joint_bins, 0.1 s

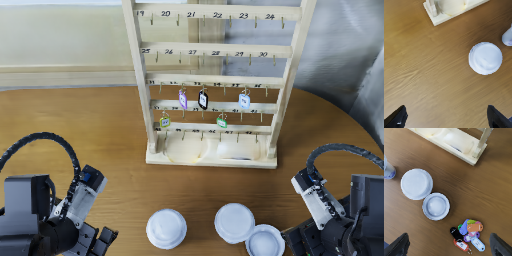R joints -3 61 56 -55 -18 -28, 261 -191 184, 49 28 -83, 50 -87 0, 93. L joints 3 62 56 -55 18 28, 262 192 179, 48 -28 -83, -49 -87 1, 93. Camera -2 -2 947, 51 2 -86, 1 -100 -2

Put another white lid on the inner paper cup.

128 128 128 128 128 128 255 128 128 128 128 128 128 255
